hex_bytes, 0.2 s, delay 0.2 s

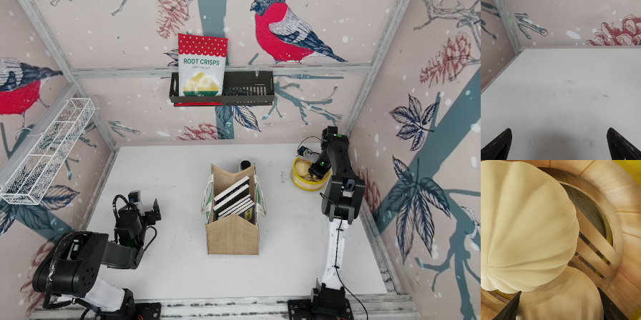R 333 864 649, -1 98 18, 64 -13 75, 63. L -388 824 474, -19 28 94, 98 8 18, 93. Camera 912, -1 77 64, 100 1 0

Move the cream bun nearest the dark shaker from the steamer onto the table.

8028007DD80280D80461E800800800800800800000
